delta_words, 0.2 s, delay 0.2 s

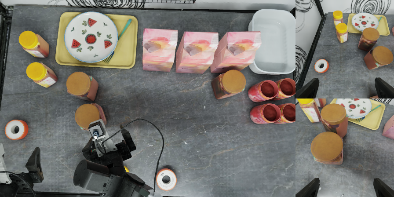R -112 707 0, -26 70 66, 93 -1 37, 89. L -324 616 -48, -6 62 78, 100 0 7, 90. Camera 865, 1 99 15, 100 -1 0

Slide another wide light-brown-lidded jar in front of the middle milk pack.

R left 30 down 5 near 11 tipaway 1 ccw 2 tipleft 1 open 1
